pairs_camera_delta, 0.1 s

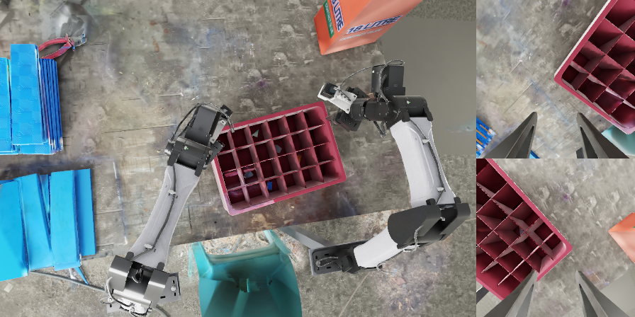R 282 -143 868, -38 -14 91, 45 -89 5, 57. L -96 -53 823, 1 -19 98, 77 63 11, 58. Camera 1053, 13 -8 -99

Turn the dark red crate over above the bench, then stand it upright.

R: position x=-26 y=-18 z=+43 rotation rx=+0.9 ry=-0.5 rz=-22.4 grip=-2 | L: position x=+38 y=-27 z=+47 rotation rx=-3.8 ry=+1.6 rz=+18.5 grip=-2
